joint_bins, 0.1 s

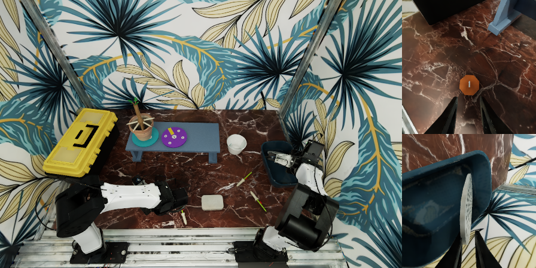R joints -33 84 52 -17 -12 -102, 346 -487 121, 63 -18 -75, 73 -20 66, 21. L joints -63 100 56 -63 -42 -116, 202 157 59, 49 49 -72, 71 -70 1, 35. Camera -115 -56 882, 62 -2 -78, -1 -100 2

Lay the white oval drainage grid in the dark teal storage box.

128 130 130 121 130 126 73 128 128 128 128 128 128 99
